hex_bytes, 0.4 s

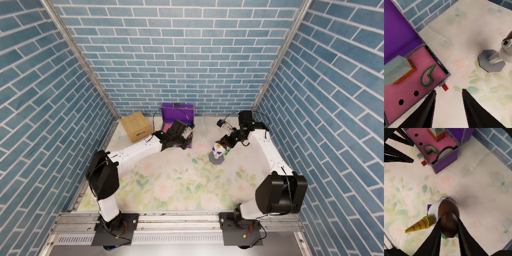R 184 607 413, -40 85 34, 66 0 75, 28. L -23 651 447, 40 75 52, 74 7 -67, 47. Camera 801, 1 77 64, 100 -1 0

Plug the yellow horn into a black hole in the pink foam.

800800800800800800CD9895C9E7B17C2B2F83AA33
